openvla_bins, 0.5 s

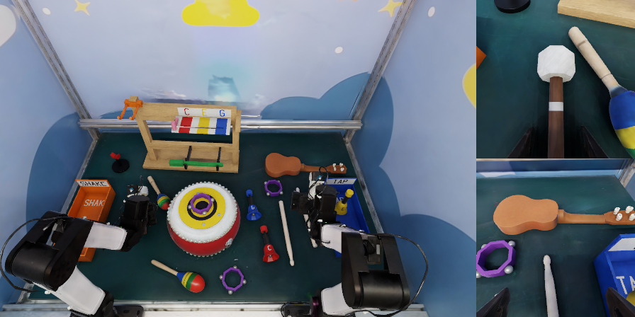R 251 127 952, 2 -31 95, 100 3 -2, 95. L -346 188 977, -19 -16 97, 97 -18 17, 46. Camera 893, 1 -64 -77

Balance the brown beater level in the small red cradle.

128 128 128 128 128 128 254 128 128 128 128 128 128 119
